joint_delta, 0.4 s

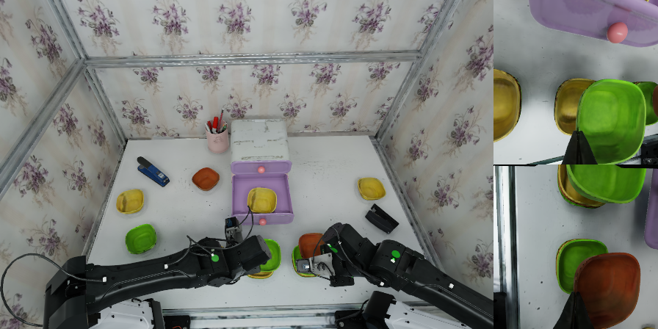R joints 49 47 41 -59 2 -45, 129 -160 127, 31 31 -90, 94 2 33, 2. L joints -70 73 54 -44 -19 -74, 151 43 124, 44 -27 -86, 7 -94 33, 2. Camera -129 51 877, 64 -2 -77, -3 -100 0

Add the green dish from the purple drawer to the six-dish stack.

R571482432590539582498 L500500499500500500498
